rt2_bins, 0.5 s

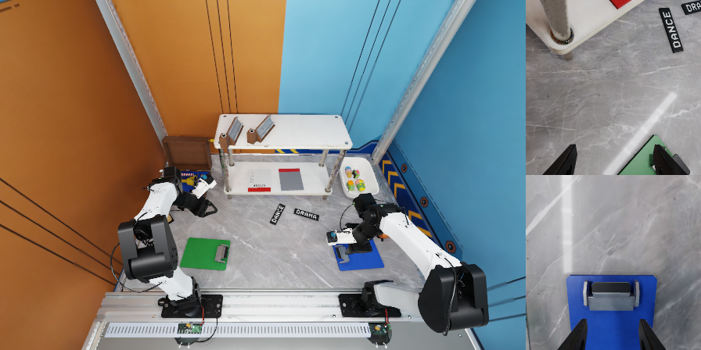R 178 -249 80, 0 21 -98, 100 6 1, 44. L 324 274 123, 26 -56 -79, -67 -69 27, 64. Camera -143 75 863, 65 -1 -76, -1 -100 1

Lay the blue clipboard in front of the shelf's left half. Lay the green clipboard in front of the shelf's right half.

0 128 128 128 128 128 128 137 91 117 115 162 124 65 82
